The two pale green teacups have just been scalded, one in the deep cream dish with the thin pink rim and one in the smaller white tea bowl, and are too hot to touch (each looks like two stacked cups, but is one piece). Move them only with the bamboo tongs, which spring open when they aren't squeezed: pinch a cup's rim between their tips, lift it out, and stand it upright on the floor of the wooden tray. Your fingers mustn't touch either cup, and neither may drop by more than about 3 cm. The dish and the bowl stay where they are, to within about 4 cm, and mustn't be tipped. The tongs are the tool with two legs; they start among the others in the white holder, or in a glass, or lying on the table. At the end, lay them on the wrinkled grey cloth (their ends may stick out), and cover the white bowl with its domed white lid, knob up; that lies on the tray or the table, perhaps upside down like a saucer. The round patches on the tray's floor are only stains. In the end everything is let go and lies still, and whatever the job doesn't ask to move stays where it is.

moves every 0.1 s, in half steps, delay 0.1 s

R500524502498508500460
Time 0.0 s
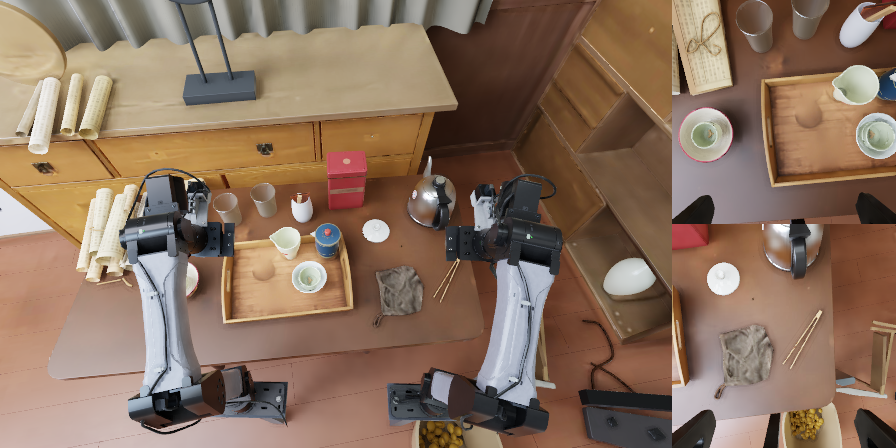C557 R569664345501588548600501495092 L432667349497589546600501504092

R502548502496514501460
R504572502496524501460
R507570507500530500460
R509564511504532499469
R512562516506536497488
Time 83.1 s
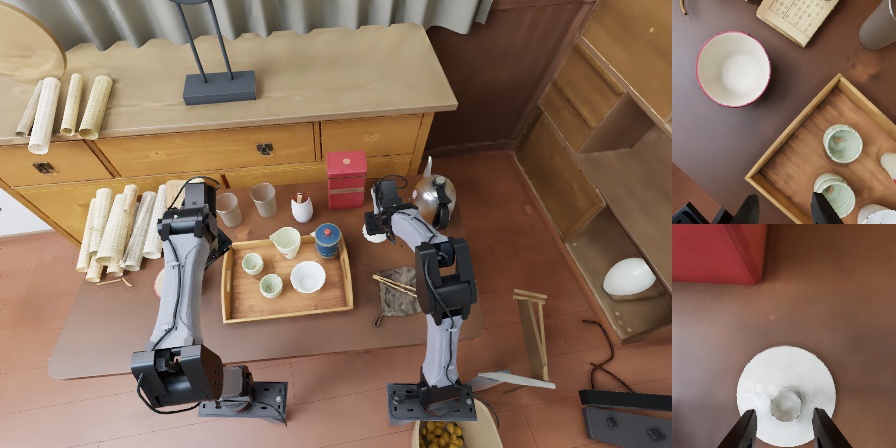C557 R530730400492588548599502514038 L423688350472594521565502576035

R500510500
R500510500
R500512500
R500512502
R500510502
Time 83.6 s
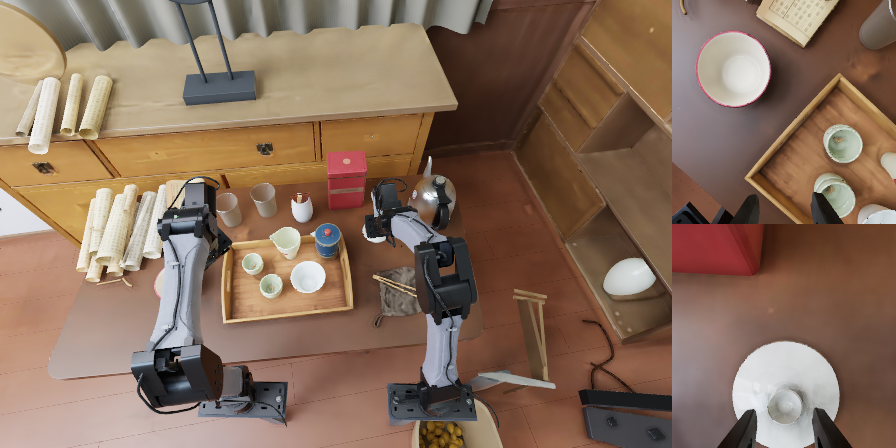C557 R530733399492588548599502514038 L423688350472594521565502576035

R500512502
R500512502
R500510504
R500512502
R500512504
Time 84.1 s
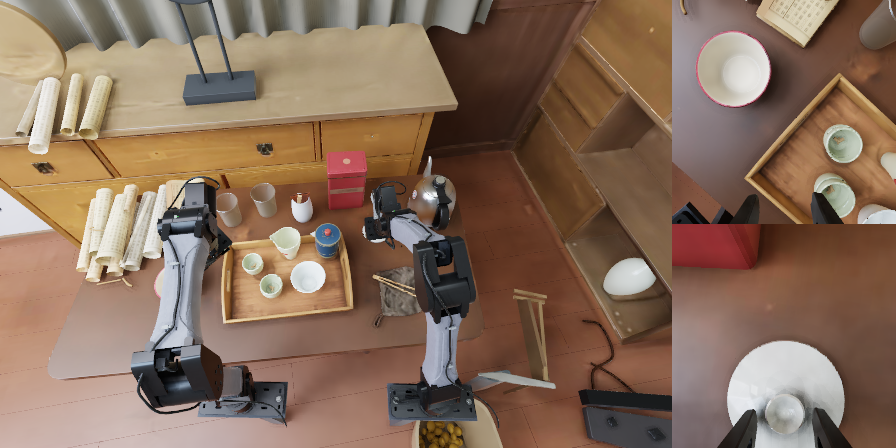C557 R530736399492588548599502513038 L423688350472594521565502576035

R500510502
R500512502
R500518500
R500520498
R501520494
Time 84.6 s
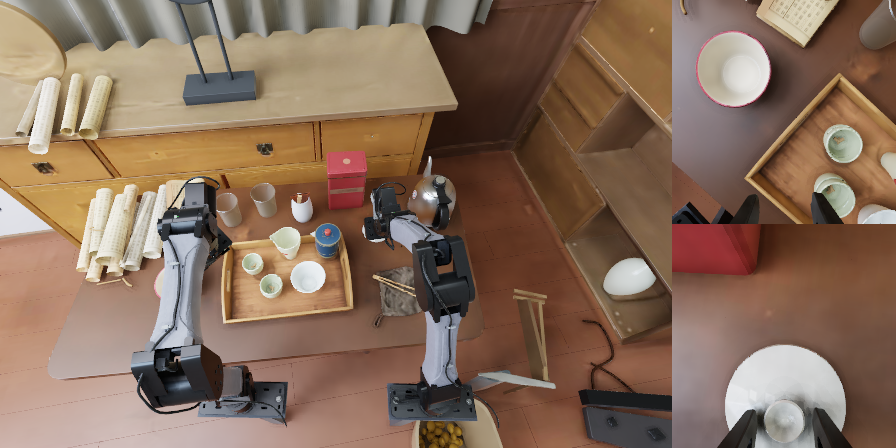C557 R530736400491586550599502513038 L423688350472594521565502576035

R500500500500500500500
R500500500
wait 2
R500498500
R500496500
R500496500500500500474
R500496500500500500474
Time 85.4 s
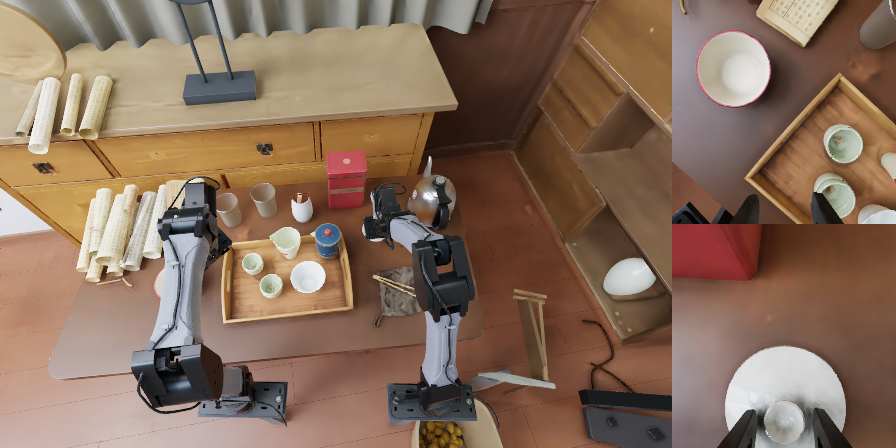C557 R530736401491586551599502513033 L423688350472594520565503576035

R500500496498500500485
R503506490494500499490
R503506490494500499490
R503506490494500499490
R503504490
R503504490
R501504490
R503504490
R503504490
R501504490
R503504490
R503506490
R501504490
R501504490
R503504490
R501504490
R503506490
R503504490
R501504490
R501504490
R503504490
R503504490
R503504490
R501504490
R501504490
R501504490
R503504490
R501504490
R501504490
R501478490
R503454490
R496408485496494498490
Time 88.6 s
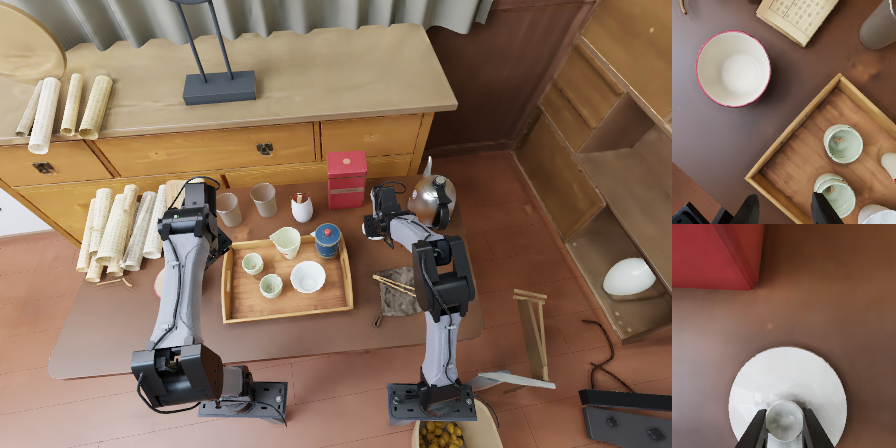C557 R530735402491585552599503513023 L423688350472594520565503576035

R488364482498488498490
R461332469504472500490
R439308456512458501490
R421312438512446503490
R415328425508438503490
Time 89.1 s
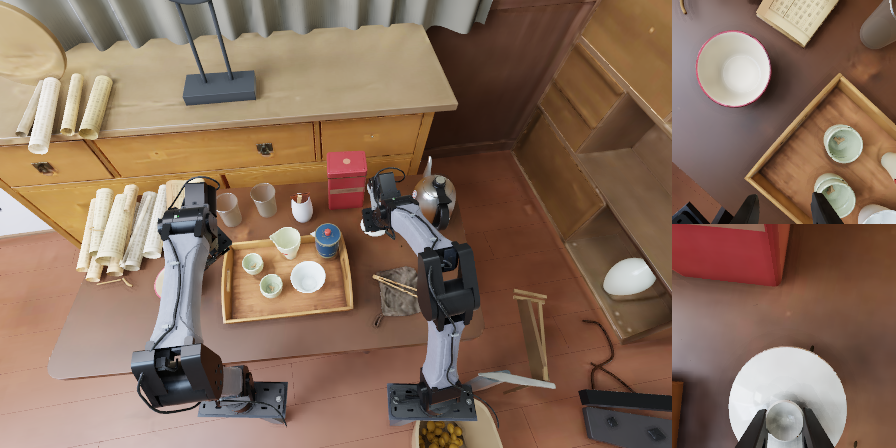C557 R526719396489588546598501522023 L423688350472594520565503576035

R415346421503436504490
R419358418501436504490
R420376412501436504490
R421392408503436504490
R415420401503432506490
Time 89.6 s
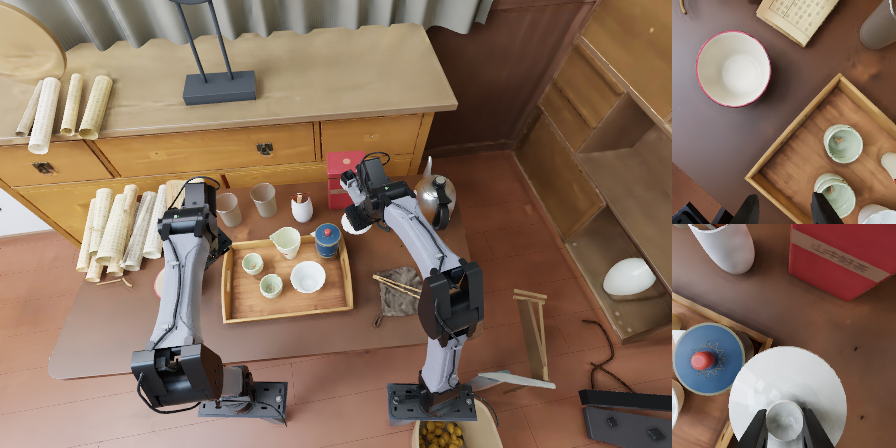C557 R511699384475589538584501554023 L423688350472594520565503576035

R412438398505428507490
R406466398505426509490
R404490396505424509490
R405518392503422508490
R404532397505422511490
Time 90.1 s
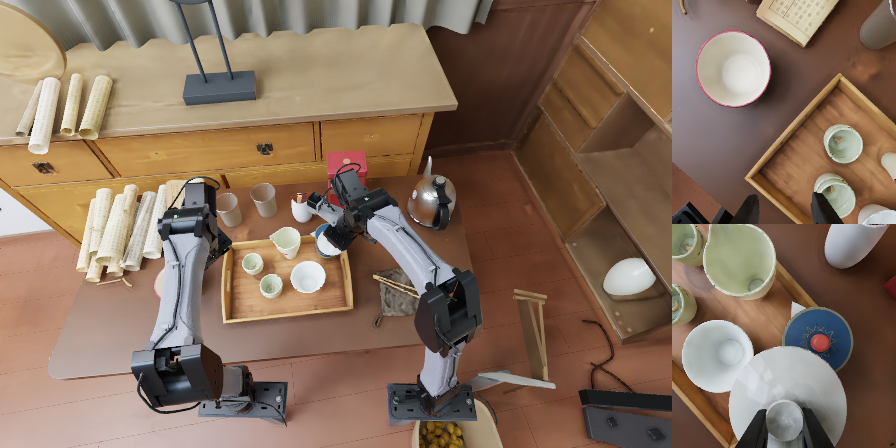C557 R495700366464591521556503583023 L423688350472594520565503576035

R415532423508434515490
R426530447512446520490
R446526477513464522490
R462528495514478520490
R469506506512486520490
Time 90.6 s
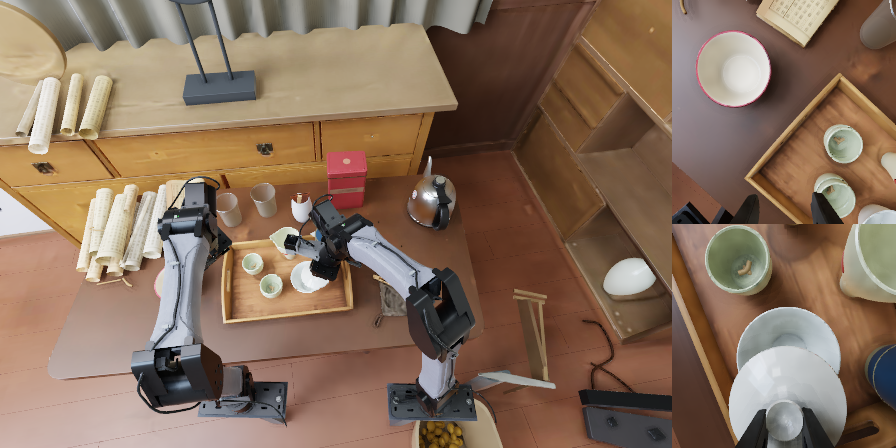C557 R486714351461592505527506596023 L423688350472594520565503576035

R471488508512488520490
R471474510510490519490
R473476505508490517490
R478478501506490515490
R480478500504492515490
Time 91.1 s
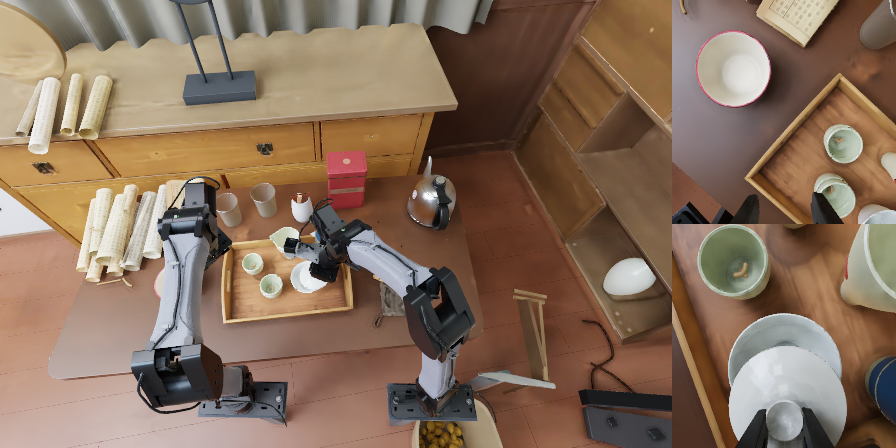C557 R485716352459591507525503597023 L423688350472594520565503576035

R480480498504492513490
R480480498504492513490
R480480498504492513490
R480480498504492513490
R480480498504492513490
R482482498503492512490
R488482497503494510490
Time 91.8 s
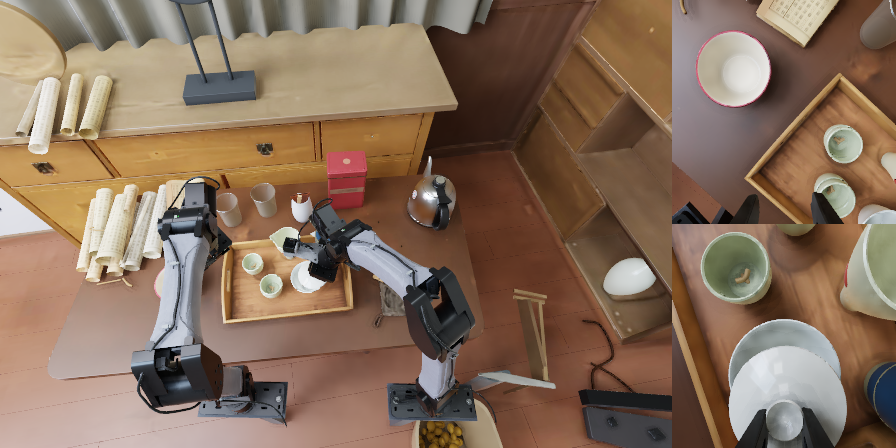C557 R484716352457590507523503597023 L423688350472594520565503576035

R492484499503496506490
R496486500
R498486500
R498486500
R498486500
R498486500
R498486500
R498486500
R498486500
R498486500
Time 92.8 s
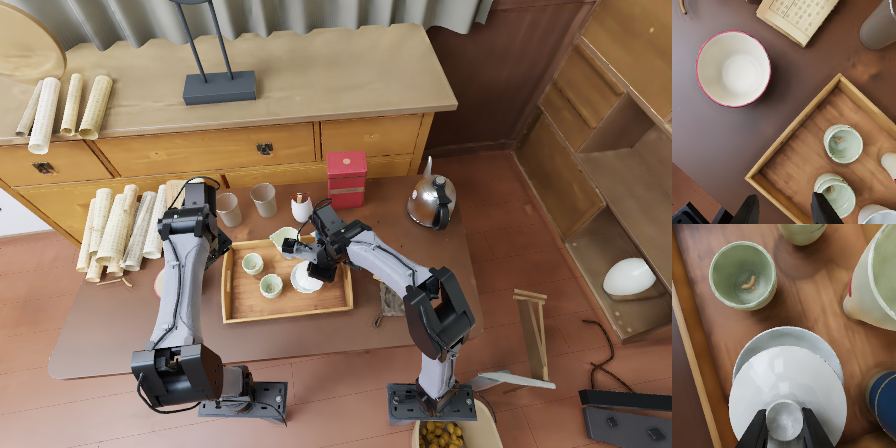C557 R483715352455589507521503598023 L423688350472594520565503576035

R498486500
R500488500
R500492500
R500492500
R500492500
R492500499
R488504497
R484508496
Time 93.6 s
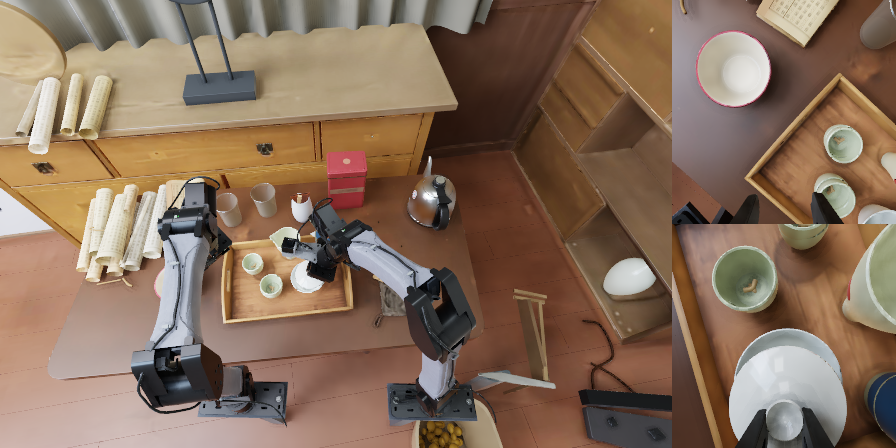C557 R482715352454588507520503598023 L423688350472594520565503576035

R488510499
R494514503
R498520504
R500526502
R500526504
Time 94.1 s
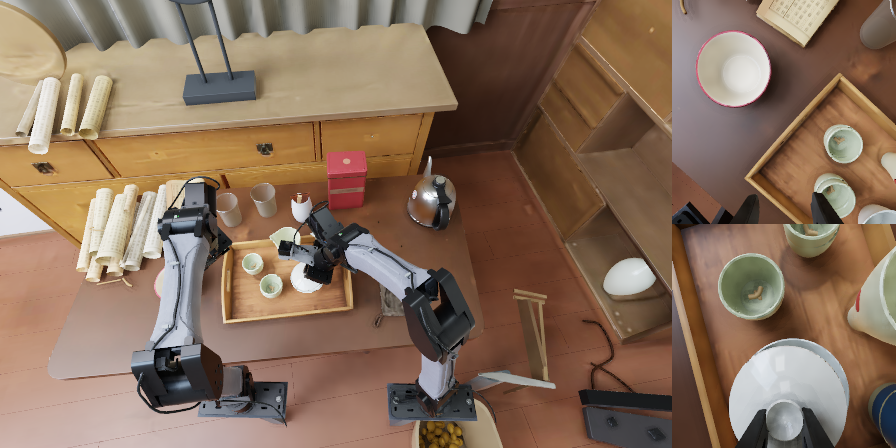C557 R481716351453588507519502598023 L423688350472594520565503576035

R500520504
R499516506
R500514504496506498490
R501514504496506498490
R502514502496506498490
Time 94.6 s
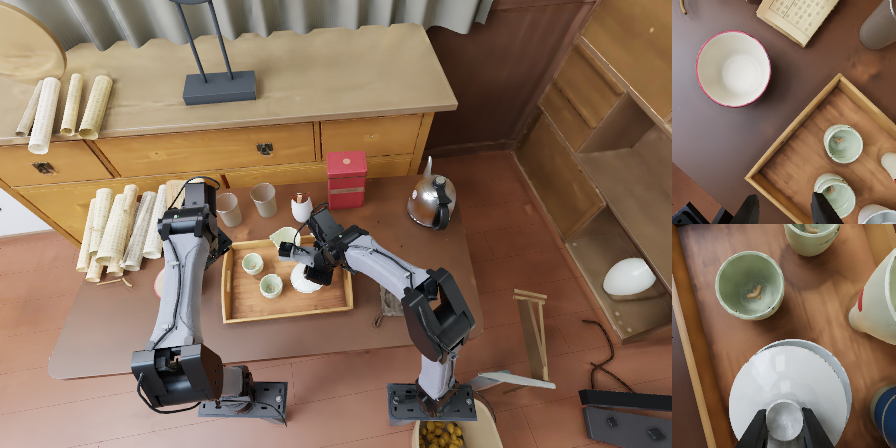C557 R480717351452587508518501598023 L423688350472594520565503576035

R502516502496506498490
R502516502496506498490
R502514502496506498490
R502512502496504498490
R502512502496504498490
R502512502496506498490
R502512502496504498490
R502512502496504498490
R502512502496506498490
R502512502496504498490
R502512502496504498490
R502512502496504498490
R502512502496506498490
R502512502496504498490
R502512502496504498490
R502512502496504498490
R502512502496504498490
R502512502496504498490
R502512502496504498490
R502512502496504498490
R503512504
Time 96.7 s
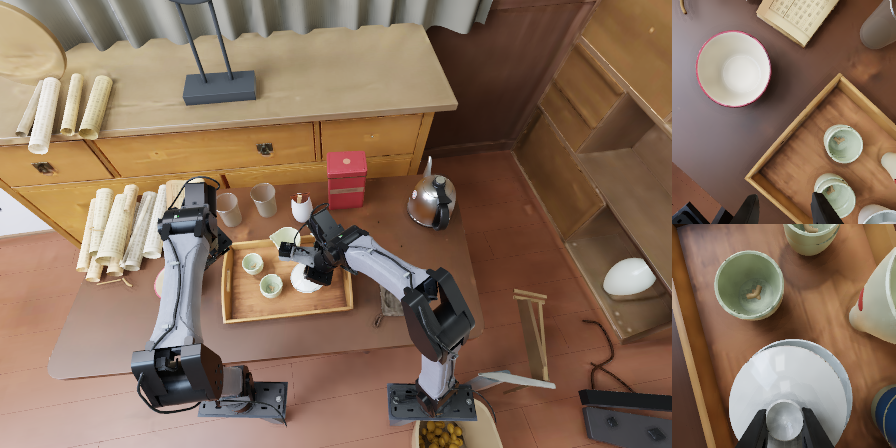C557 R480717351452587508519501598023 L423688350472594520565503576035

R505512505
R503518504
R503522504
R503528504
R504532502
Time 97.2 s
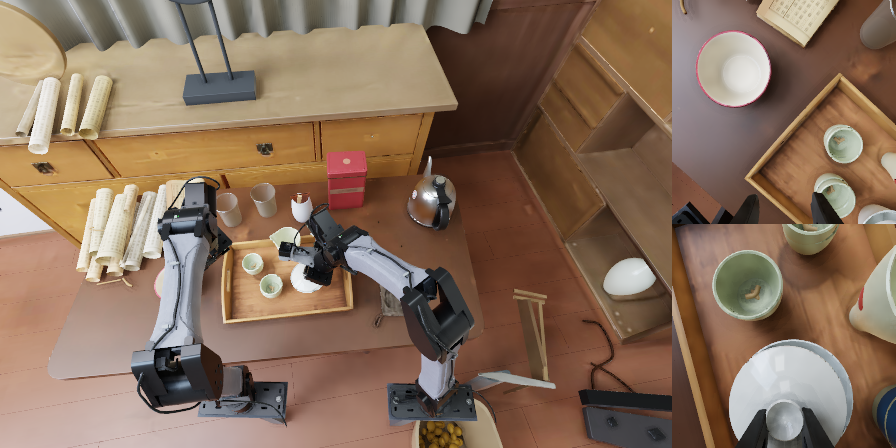C557 R480718351452587508520502598023 L423688350472594520565503576035

R504528502
R504526502
R503526504
R503530504
R503534504
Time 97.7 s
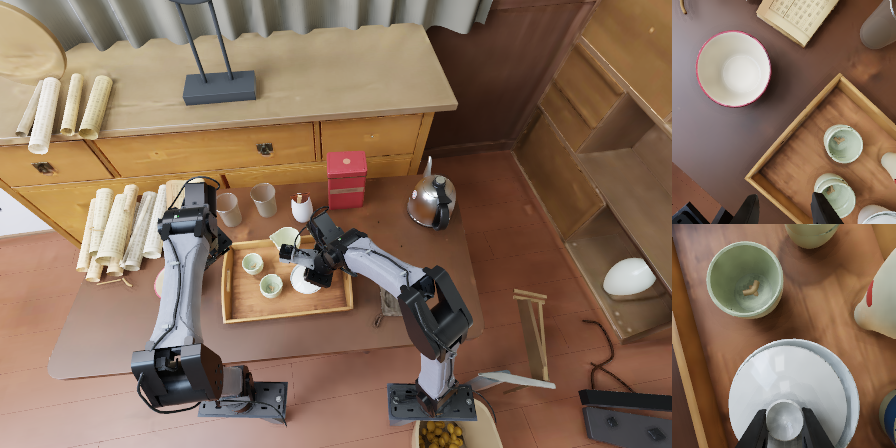C557 R480721351452587508520502598023 L423688350472594520565503576035

R504536502
R506536501
R500500500500500500490
R500500500
hold
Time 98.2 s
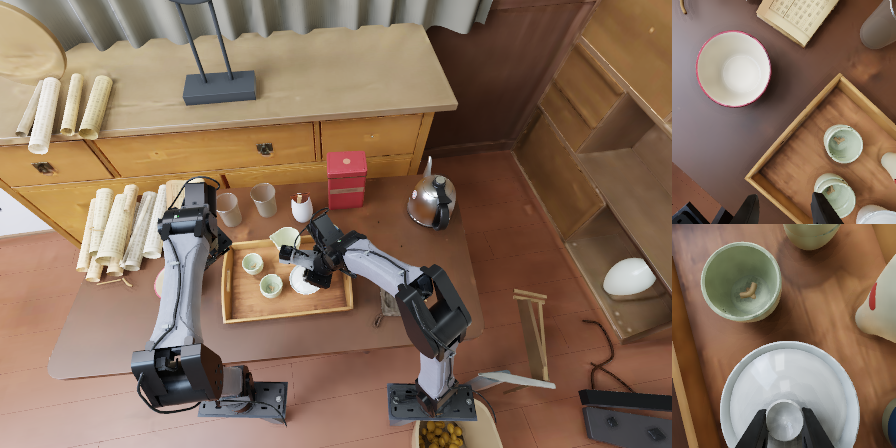C557 R479722351451587508519502598023 L423688350472594520565503576035

hold
R502500500500500500524
R502500500500500500524
R502500500500500500517
R502502500
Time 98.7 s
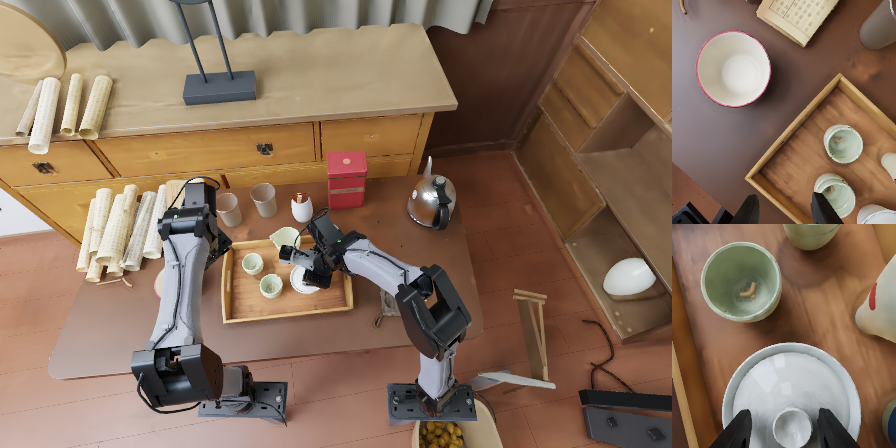C557 R479722351451587508519502598045 L423688350472594520565503576035

R502502500
hold
R502482500
R502462500
R511430493
R518396486
R538386466
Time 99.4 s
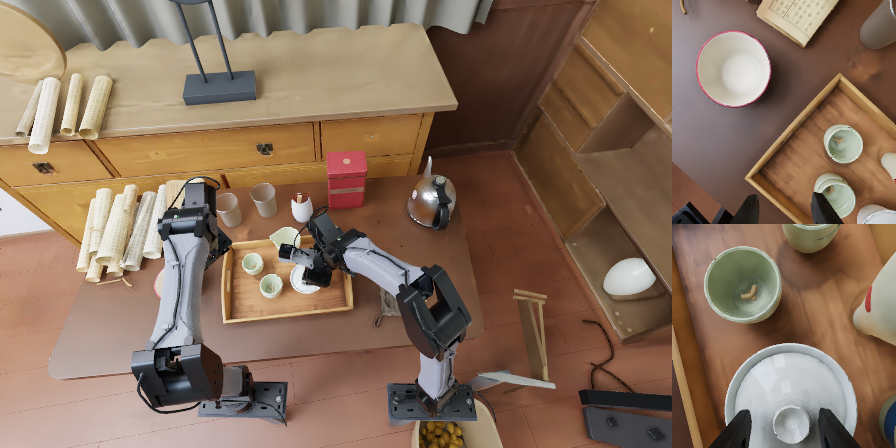C557 R479720351451587508519502598045 L423688350472594520565503576035

R553386446
R555410442
R555438448495500495500
R543474463493500493500
R532494472491500493500
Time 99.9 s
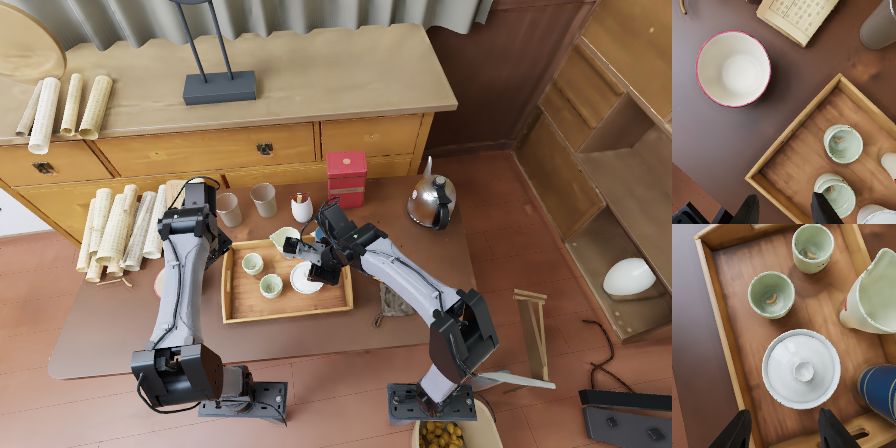C557 R485702345449585511520499598045 L423688350472594520565503576035

R523498481495498495500
R520496482497498496500
R518494484
R518494484
R518494486
R518494486
R518494486
R518494486
R518494486
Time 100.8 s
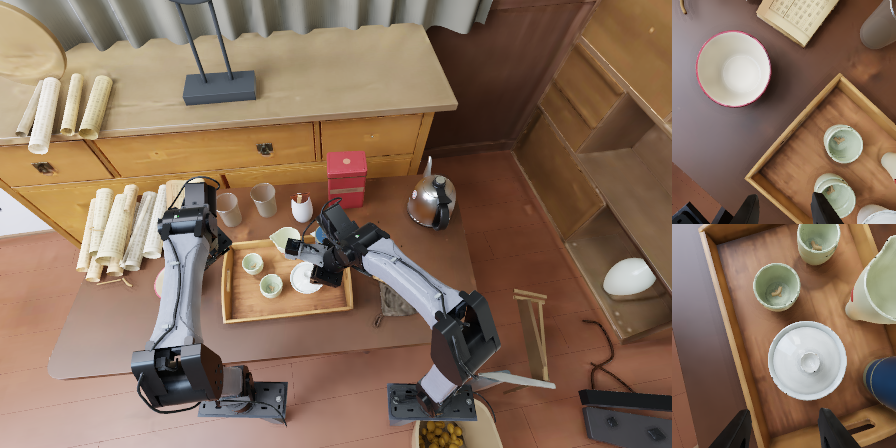C557 R486702344450586509520501598045 L423688350472594520565503576035

R516494488
R511496491
R505498495
hold
hold
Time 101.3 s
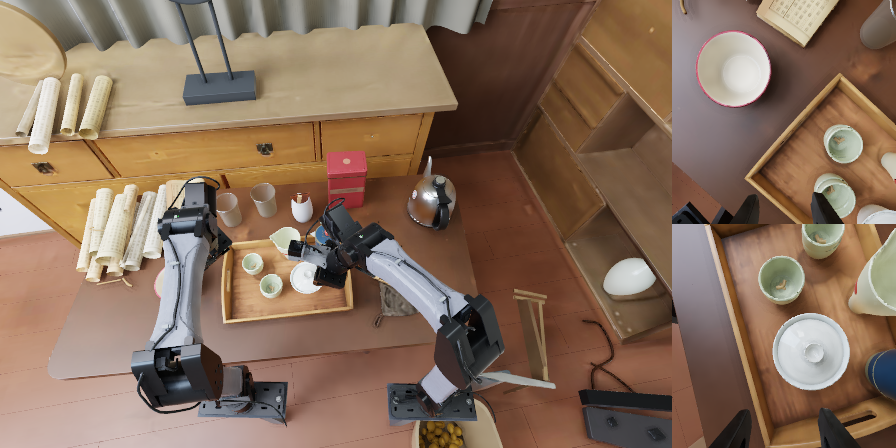C557 R488701342451587508519501598045 L423688350472594520565503576035

hold
hold
hold
hold
hold
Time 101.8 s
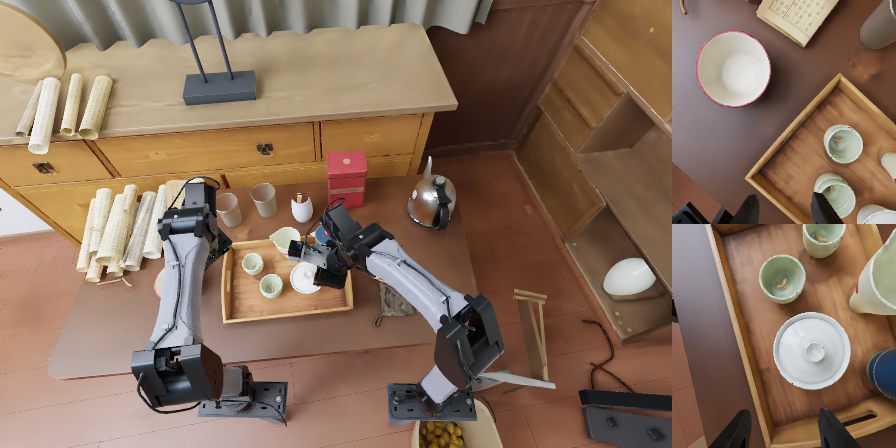C557 R488701342451587508519502598045 L423688350472594520565503576035

hold
hold
hold
hold
hold
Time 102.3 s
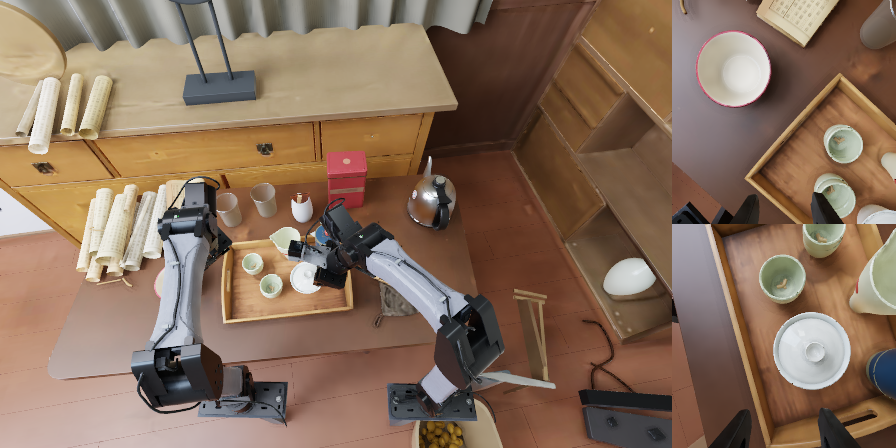C557 R488701342451587508519502598045 L423688350472594520565503576035

hold
hold
hold
hold
hold
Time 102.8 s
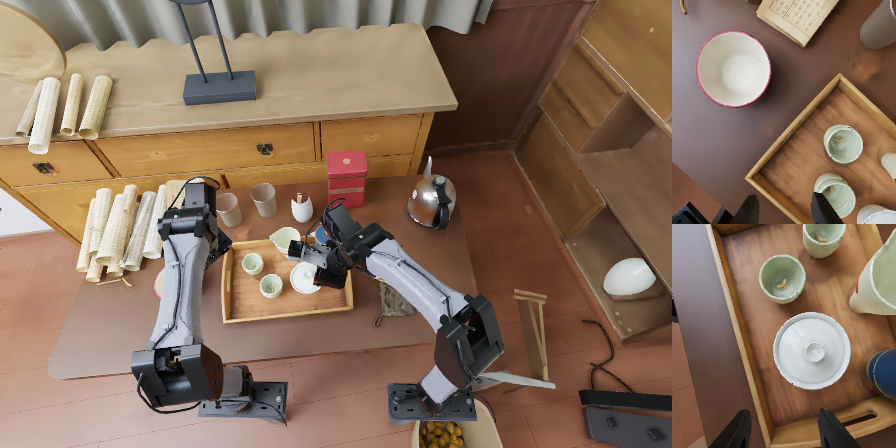C557 R488701342451587508519502598045 L423688350472594520565503576035

done
